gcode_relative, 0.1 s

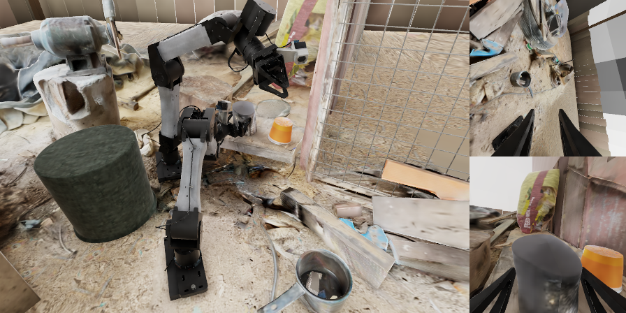R 305 291 145, 85 50 18, 50 -86 6, 94. L 282 -124 437, 25 -88 -41, -24 -47 85, 37. Camera 1 -685 695, 22 77 -59, 96 -28 0

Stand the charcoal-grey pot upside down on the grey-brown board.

T1 G91 G1 X-5.4 Y-2.8 Z2.1 A-0.3 B0.4 C0.7 S94.6
T2 G91 G1 X0.0 Y0.0 Z0.0 A0.0 B0.0 C0.0 S36.0
